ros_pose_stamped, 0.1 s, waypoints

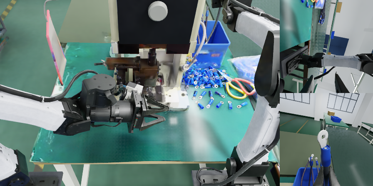R 567 -323 348, 99 -8 -9, -7 -98 19, 7. L 133 -90 197, 11 -97 -21, 16 -19 97, 34. Camera -252 -15 708, 67 -2 -74, -2 -100 2
right_pose: {position: {x: 0.5666, y: -0.3231, z: 0.3481}, orientation: {x: 0.739, y: 0.040, z: 0.666, w: 0.093}}
right_gripper: {position: 0.0074}
left_pose: {position: {x: 0.1334, y: -0.0903, z: 0.1966}, orientation: {x: 0.770, y: 0.099, z: -0.008, w: 0.630}}
left_gripper: {position: 0.0335}

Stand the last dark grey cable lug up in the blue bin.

right_pose: {position: {x: 0.5937, y: -0.3274, z: 0.3570}, orientation: {x: 0.741, y: 0.028, z: 0.665, w: 0.091}}
right_gripper: {position: 0.0000}
left_pose: {position: {x: 0.1311, y: -0.0789, z: 0.1816}, orientation: {x: 0.786, y: 0.104, z: -0.020, w: 0.609}}
left_gripper: {position: 0.0338}
